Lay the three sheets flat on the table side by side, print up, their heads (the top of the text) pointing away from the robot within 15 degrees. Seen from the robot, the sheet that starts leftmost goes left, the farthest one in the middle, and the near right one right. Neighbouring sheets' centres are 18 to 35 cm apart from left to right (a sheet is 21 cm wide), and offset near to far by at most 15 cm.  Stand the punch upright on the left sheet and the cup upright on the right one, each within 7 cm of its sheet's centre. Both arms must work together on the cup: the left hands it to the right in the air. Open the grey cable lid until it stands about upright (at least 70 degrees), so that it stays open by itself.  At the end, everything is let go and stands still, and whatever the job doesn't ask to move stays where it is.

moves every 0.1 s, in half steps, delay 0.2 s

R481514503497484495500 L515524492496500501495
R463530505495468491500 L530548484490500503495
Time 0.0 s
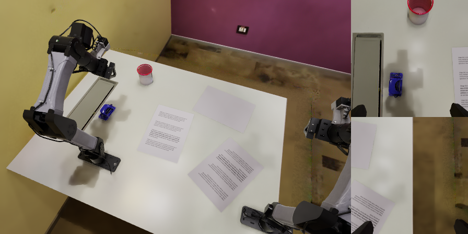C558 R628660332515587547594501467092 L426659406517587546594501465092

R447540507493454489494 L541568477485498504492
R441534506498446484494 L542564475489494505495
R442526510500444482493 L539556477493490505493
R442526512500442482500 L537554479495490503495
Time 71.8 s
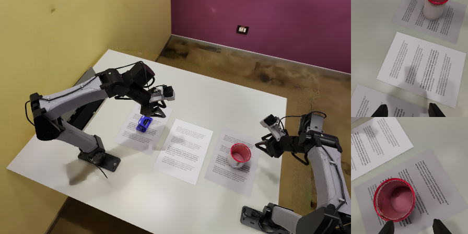C558 R587689338450575543574511566045 L492673364566575498497500400046

R497488494
R499496496
hold
hold
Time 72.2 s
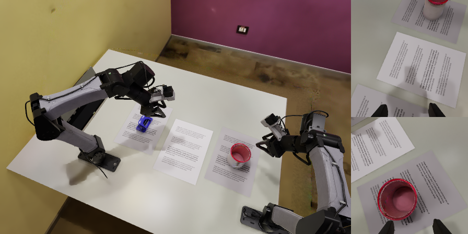C558 R587687337450575543574511566045 L492673364566575498497500400046

hold
hold
hold
hold
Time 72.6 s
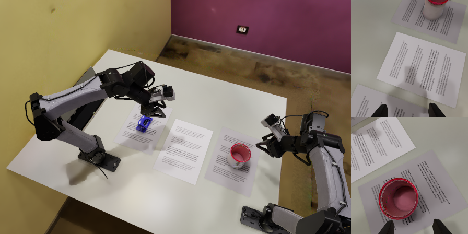C558 R587687337450575543574512566045 L492673364566575498497500400046

hold
hold
hold
hold
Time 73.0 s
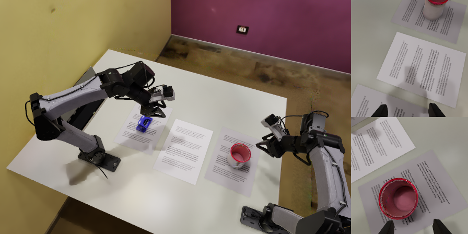C558 R587687337450575543574512566045 L492673364566575498497500400046

hold
hold
hold
hold
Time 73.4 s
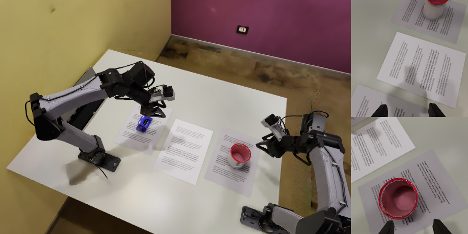C558 R587687337450575543574512566045 L492673364566575498497500400046

done
